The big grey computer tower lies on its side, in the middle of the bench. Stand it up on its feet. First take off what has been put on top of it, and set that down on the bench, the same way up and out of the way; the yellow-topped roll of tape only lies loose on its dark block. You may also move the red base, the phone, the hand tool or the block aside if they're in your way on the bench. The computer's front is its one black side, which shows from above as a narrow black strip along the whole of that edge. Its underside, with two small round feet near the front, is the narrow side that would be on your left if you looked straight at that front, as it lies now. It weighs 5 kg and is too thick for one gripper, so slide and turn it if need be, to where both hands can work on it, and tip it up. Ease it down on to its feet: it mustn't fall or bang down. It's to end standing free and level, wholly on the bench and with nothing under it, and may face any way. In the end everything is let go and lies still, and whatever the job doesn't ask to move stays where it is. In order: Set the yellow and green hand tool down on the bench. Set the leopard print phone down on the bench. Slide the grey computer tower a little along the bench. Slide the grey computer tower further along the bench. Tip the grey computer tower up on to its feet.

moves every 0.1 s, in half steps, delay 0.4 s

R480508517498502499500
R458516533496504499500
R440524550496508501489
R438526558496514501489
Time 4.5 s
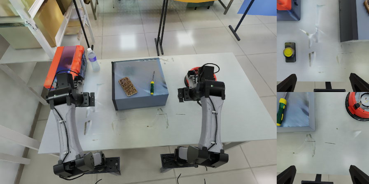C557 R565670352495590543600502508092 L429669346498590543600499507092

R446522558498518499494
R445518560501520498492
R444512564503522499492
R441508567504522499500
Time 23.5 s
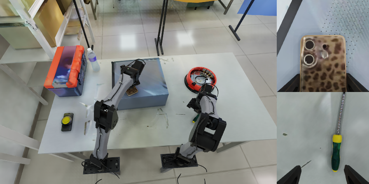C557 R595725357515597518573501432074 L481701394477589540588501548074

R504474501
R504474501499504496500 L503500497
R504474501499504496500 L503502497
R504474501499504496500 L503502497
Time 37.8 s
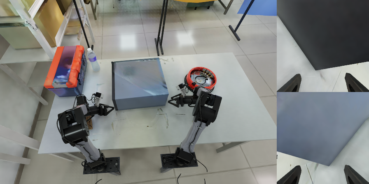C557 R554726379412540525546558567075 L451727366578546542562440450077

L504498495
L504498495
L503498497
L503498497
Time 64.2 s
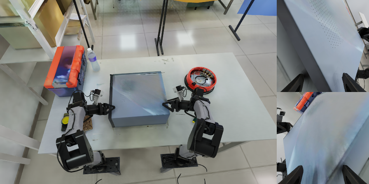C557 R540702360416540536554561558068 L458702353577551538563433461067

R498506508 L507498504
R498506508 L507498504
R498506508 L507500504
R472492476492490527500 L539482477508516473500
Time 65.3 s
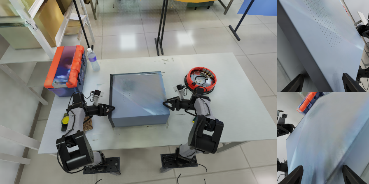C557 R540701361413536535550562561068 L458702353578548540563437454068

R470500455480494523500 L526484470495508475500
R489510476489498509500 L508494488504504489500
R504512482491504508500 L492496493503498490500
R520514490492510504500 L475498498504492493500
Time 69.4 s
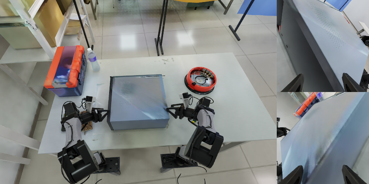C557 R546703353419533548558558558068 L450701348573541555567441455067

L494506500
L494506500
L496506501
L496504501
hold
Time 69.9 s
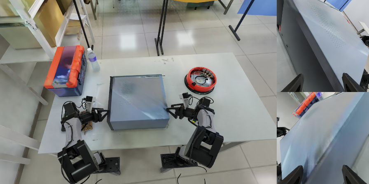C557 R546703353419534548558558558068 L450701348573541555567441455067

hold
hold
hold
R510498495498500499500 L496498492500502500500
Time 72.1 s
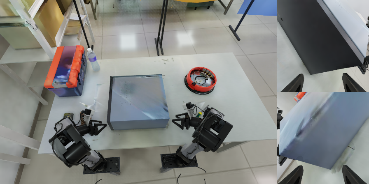C557 R554715338416539537554557563068 L446715331579543544561440449067

R475538486486492506500 L516530495500510500500
R475534488484492505500 L517526499501512498500
R476530490483492507500 L516522503501512498500
R477526493485494508500 L515520505501510498500
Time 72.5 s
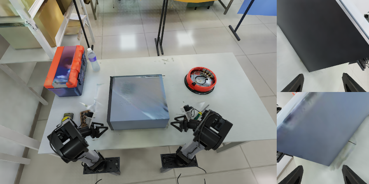C557 R553721337416541535554555564068 L447720329581542540558439447067

R480522491485496508500 L515516505501508498500
R479518493485496508500 L515514507501508498500
R479516493485496508500 L515512507497506495500
R480514491484496510500 L513508504497506495500
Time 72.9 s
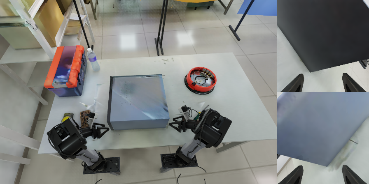C557 R551725337415542531552555565068 L448724329582542538557438445067

R482512490484498510500 L511504504497504495500
R485508489485498508500 L510500501497502495500
R485506489487498508500 L510498501497502495500
R485506489487498508500 L510498501497502495500
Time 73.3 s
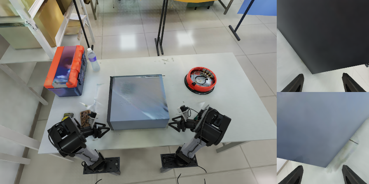C557 R551727338415543530551555566068 L449726330583543536556440443067

R485506489487498508500 L510498501497502495500
R485506489487498508500 L511498499497504495500
R485506489487498508500 L511498499497504495500
R485506489487498508500 L511498499497504495500
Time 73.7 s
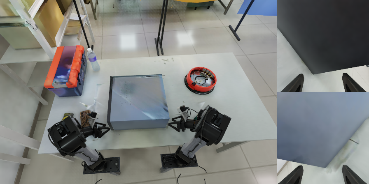C557 R550727338415543529551556566068 L449727331583543536556440443067

R487504489487498507500 L511498499497504495500
R490502493490500505500 L511498499497504495500
R492500493492500504500 L511498499497504495500
R494500492494500505500 L508496501497502495500
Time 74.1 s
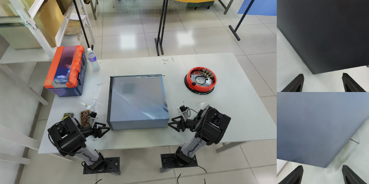C557 R550728338414543529550557565068 L449727331583543536556440443067

R494500492 L506496500
R494500494 L504494501
R494498494 L504494501
R494498494 L504494501
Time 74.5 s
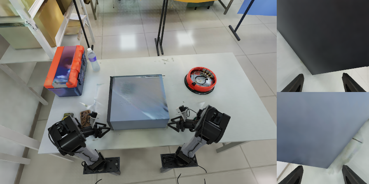C557 R549728338414542527549559564068 L450727330584543534555439443067

R494498494 L502494501
R494498494 L502494501
R495498494 L501494503
R495498494 L501494503
R495498494 L502494501
R495498494 L502494501
R495498494 L501494503
R495498494 L501494503
R497498495 L501494503
R499498497 L502494501
L501494503
L502494501
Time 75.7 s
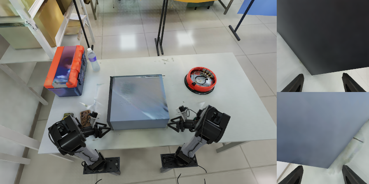C557 R549728337413542527549560563068 L450727330584543534554439443067

L502494501
L501494503
L502494501
L501494503
L502494501
L501494503
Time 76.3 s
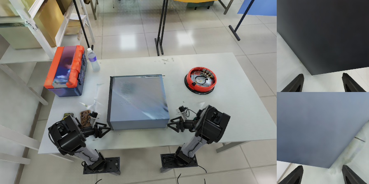C557 R548728337413542526548561563068 L450727330584543534554439443067

L502494501
L502494501
L502494501
L502494501
L502494501
L501494503
L502494501
L502496501
L502496501
R494500498 L506496500
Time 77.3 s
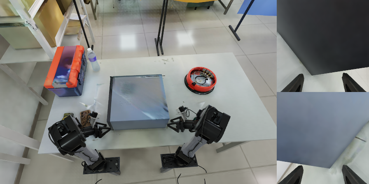C557 R548728337413541526548562562068 L450727330584543534554439443067

R487500496501502498500 L513498500
R483500493 L517498499
R480500496504502495500 L520500498496498499500
R484498503507504492500 L518502497
R486498504509504492500 L515500500503496505500
R489498507508504494500 L511500504505496504500
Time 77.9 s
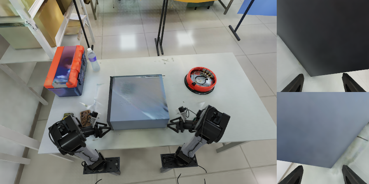C557 R547728335412541525547563561068 L451727331585542533553437443067

R493498510508504496500 L509498505505496504500
R494496513505504497500 L506498506506498502500
R494496511507504498500 L506498506506498502500
R493494510507502498500 L509498505508498502500
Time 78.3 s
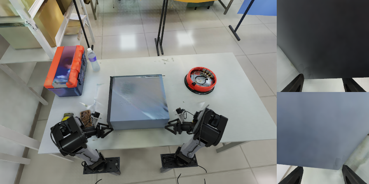C557 R544728333413542524548563561068 L455727329585542532552434446067

R493496508507502498500 L510498503508498502500
R491494510507502498500 L510496503508498502500
R493494510507504498500 L510496503506500502500
R493494510507502498500 L512494502506500500500
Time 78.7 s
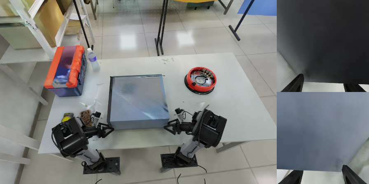C557 R542728333413542524548564560068 L456727329586541531552433447067

R493494510507502498500 L516494501506500500500
R491494508506502500500 L519494500509502499500
R487494507506502500500 L521494498507502498500
R487494507508500501500 L521492498508504496500
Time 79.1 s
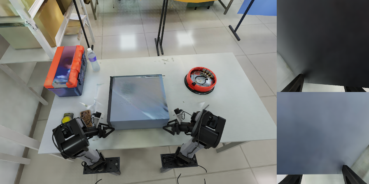C557 R541728332412542523547565559068 L457727329585542532553433448067

R489494507508500501500 L521492498508504496500
R489494507508500502500 L520492498508504496500
R489494507508500502500 L520494498508504496500
R489494507508500502500 L520494498508504496500
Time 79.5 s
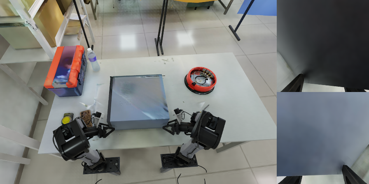C557 R541728332413542524548566558068 L457727329584543533554433449067

R489494507508500501500 L520494498508504496500
R489494507508500501500 L520492498509504497500
R489494507508500501500 L520492498509506497500
R489494507508498502500 L520494498509506497500
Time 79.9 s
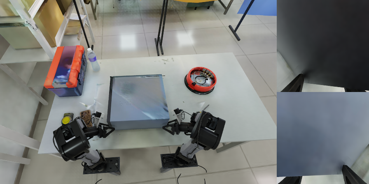C557 R540728332413542524548566558067 L457727330584543533554433450067

R489494507508498502500 L520492498509506497500
R490494505508498502500 L520492498509506497500
R489494507508498502500 L520492498509506497500
R489494507508498502500 L520492498509506497500
R468476494501500517500 L537474491504504480500
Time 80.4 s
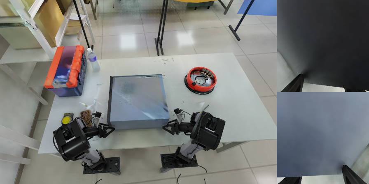C557 R540728332413543525548566558067 L457727330584543533554433450067

R447458481492500531500 L552454483501502465500
R440430485493506548500 L561426488503498451500
R432402491493512563500 L568400492506494435500
R435388500498516566500 L565386500509492432500
R436374509503518570500 L563372507512490428500
R436370509503518570500 L562366509508488427500
R436364509503518570500 L564360510506490427500
R436358509505516571500 L563352512504490428500
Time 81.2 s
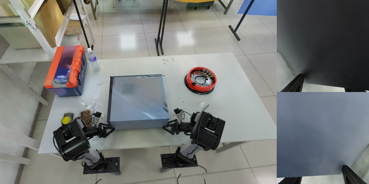C557 R540728332413543525549566557068 L457727329584543533554433449068

R438352512505516571500 L563346514502490427500
R437346514504514573500 L565338514500490427500
R439338514504514573500 L564330516500490427500
R438328516504512573500 L565322519498490428500
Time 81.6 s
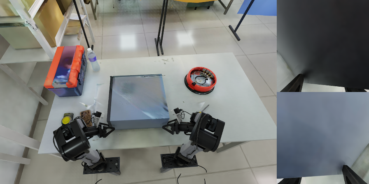C557 R540727333414544526550565557068 L457726330584543533554433449068

R438322518504512573500 L565314519496488427500
R437314520505510571500 L566306523493488429500
R436308522505508571500 L568300524492490426500
R436302524505506571500 L569290526489492427500
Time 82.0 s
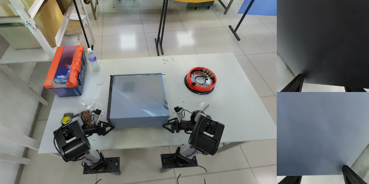C557 R540724334414544526550565557068 L457722331585544530553431451068

R433296525506506569500 L571284529488492425500
R433288527504504568500 L574276530487492427500
R430282530504502566500 L576268530487492427500
R428276534504500568500 L582264532491494430500
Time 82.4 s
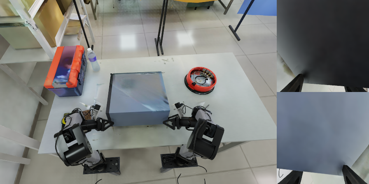C557 R540715337414544525550566556068 L457714334584546527554427457068

R425274537504498568500 L587262532494496431500
R422272540504496566500 L593264531499500437500
R418272541504494566500 L598266529502506440500
R411274541509490564500 L604272529509510444500
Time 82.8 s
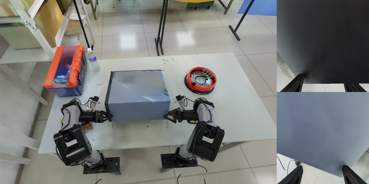C557 R540702342413545523549568554068 L456701340584549524554424465068

R408276540514486561500 L611280529516514449500
R401282540522482557500 L614290532528518457500
R395284540530476551500 L617296535537522461500
R391294547539474548500 L618306544547526463500
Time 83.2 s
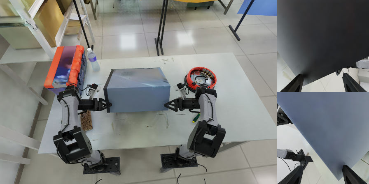C557 R540686352414545523550569553068 L457684350580554525560427467068

R386302554547472544500 L619314554557528466500
R384322562547472544500 L614332563558532462500
R383340572550470541500 L612346571560536462500
R381362584547468542500 L609370579558542457500
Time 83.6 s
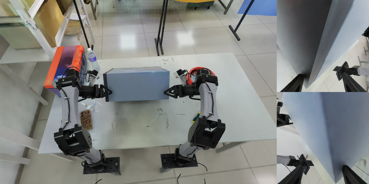C557 R539673364417549525555567551068 L457672363572562531570436468068

R377386589542468540500 L606392584554544454500
R372414592534466540500 L606420584547550450500
R367440590525466541500 L607446580538554445500
R358464579514462542500 L610466570533562443500
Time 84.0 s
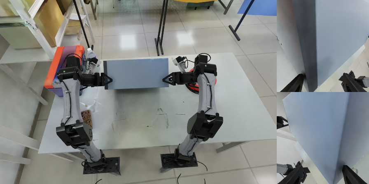C557 R538664379420551532560562550068 L457663377567562542574444464068

R349482566505458544500 L614484557529568442500
R339492544499452544500 L623492535528574446500
R329498524494446544500 L633498517528580450500
R325504503491442543500 L637502497525580455500
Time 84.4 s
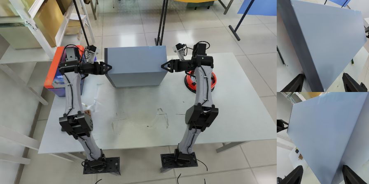C557 R537657399421543543561555558068 L456656396571547552570451448068

R320508491487440540500 L641506486523582459500
R319510476484438539500 L642508469518580462500
R318512466482438536500 L643510459513580464500
R317514455481438534500 L644510449508578467500
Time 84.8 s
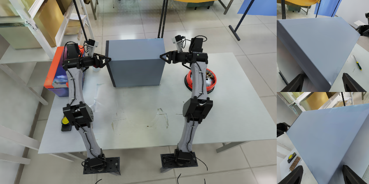C557 R536656417420533550560548564068 L454656414580529553560464429068

R315516462488438532500 L645514460513574473500
R323522476495442528500 L636522474517564480500
R330528488501446523500 L630530487519556487500
R327528483502446521500 L633528485516552490500
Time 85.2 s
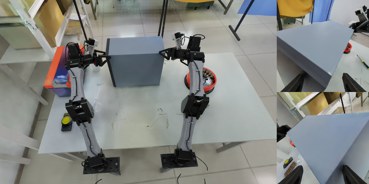C557 R536656425419528551558547566068 L453658420585519549552474419068

R325528476498446518500 L635528486511546491500
R326526468496446518500 L634526481506542494500
R325526462494446519500 L634526481502540492500
R325526457492446518500 L634524481502540494500
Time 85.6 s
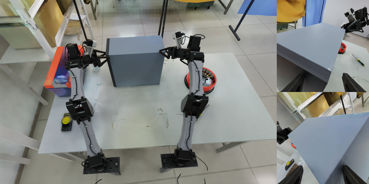C557 R537656427418525551557549566068 L453659420590512541543478412067

R325526457492446518500 L634524481502540494500
R323526455490446518500 L634524481500540494500
R323526455491446516500 L634524481500538494500
R323526455491446516500 L634524480500536494500
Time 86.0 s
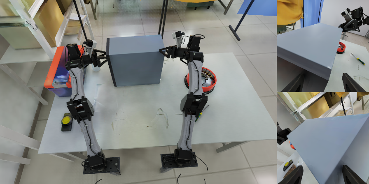C557 R537656429418523552556548568068 L453659421591510539540480411067

R323526455490446518500 L634524480500536494500
R323526455491446516500 L634524480500536494500
R500500500500500500500 L500500500500500500500
L500500500500500500500
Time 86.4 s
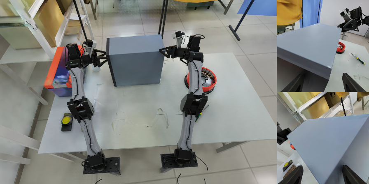C557 R537656430418523552556547568068 L453659421592510538539481410067

R490500499 L508500501
R485496500 L511500499
R485494502506496502500 L510500501
R487492502506496502500 L510498501
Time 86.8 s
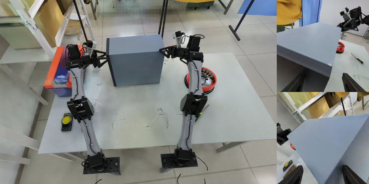C557 R537657429418524552556548567068 L452660421592510537539480410067

R499490504506500500500 L497498501504500501500
R511480506511502499500 L486498504504498501500
R534478506511506499500 L464494501504492501500
R555472505511510499500 L441488500508488502500
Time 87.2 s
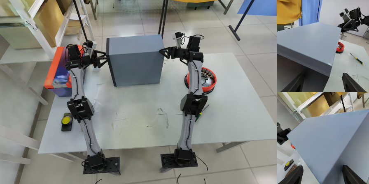C557 R537659429417525551556550566068 L452661420592510537538479410067

R574462498513516500500 L423478492508484502500
R586450494515518498500 L408470486508480502500
R568442490518516497500 L423466484509482505500
R552418481525512495500 L441450475513484506500
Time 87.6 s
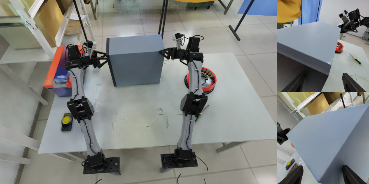C557 R537660429417526550556552564068 L452661420592510537538476411067

R536412472525510495500 L460436468515488507500
R532414470525510495500 L465432466517488507500
R533418475525510495500 L468434469518490508500
R531422481525508493500 L465442472517488507500
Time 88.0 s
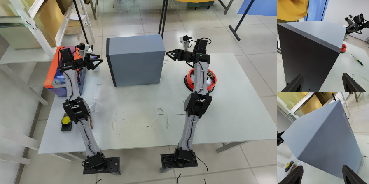C557 R549664429421528555560557556068 L440664420589510544545471415067

R526426485525508493500 L467446479518490510500
R522430484525506495500 L471448480518490510500
R521430479523506495500 L475446480518492510500
R518426483525506493500 L477446480518492510500
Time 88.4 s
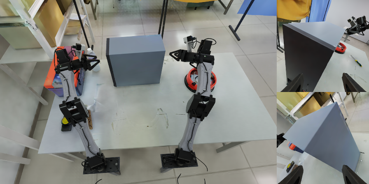C557 R553661425423529557561558554068 L437661416588510546547469418067

R516422482527506494500 L480444477518492510500
R514424481525506493500 L483440476518492510500
R512426487527504494500 L486444477518492510500
R513426493528504492500 L487450481518494510500
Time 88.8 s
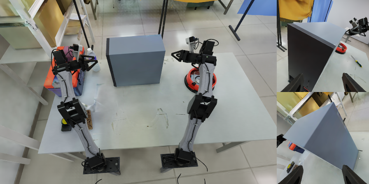C557 R556661423424529558562559551068 L434661415587511548549468419067

R510430495528504492500 L485456487518494510500
R508432494528504492500 L483458493518494510500
R510432495527504494500 L483458493518494510500
R509430497528504492500 L483458493518494510500
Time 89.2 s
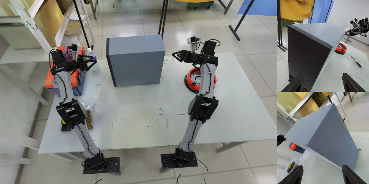C557 R557660421425529559563559551068 L434659413587511549550468419067

R509428497528504492500 L484458491518494510500
R509426497528504492500 L484458491518494510500
R509426497528504492500 L486460491518494510500
R509426497528504492500 L490460493518496510500
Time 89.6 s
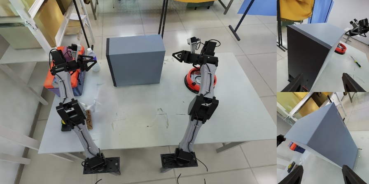C557 R557660421425530559563560550068 L434659412587511549550468419067

R509426497528504492500 L492460493518496510500
R509426497528504492500 L494460494518496510500
R509428499528504492500 L492460493518496510500
R506436500525502493500 L492460493518496510500
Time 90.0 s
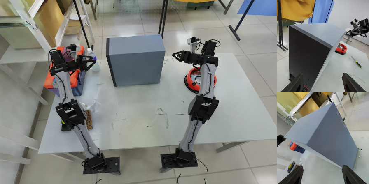C557 R557660421425530559563560550068 L433659412586511550550468420067

R505458504518502495500 L492460493518496510500
R504480508511502497500 L492460493518496510500
R505494510507502498500 L492460493518496510500
R504494508507502498500 L494462494516496509500
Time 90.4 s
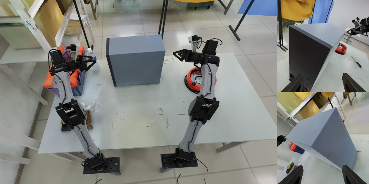C557 R557655420426527561564556553068 L433659412586511550550468420067

R504494508507502498500 L495468496514496509500
R504494508507502498500 L497480501511498506500
R504496508507502498500 L498494506507498504500
R504496508507502498500 L498500506
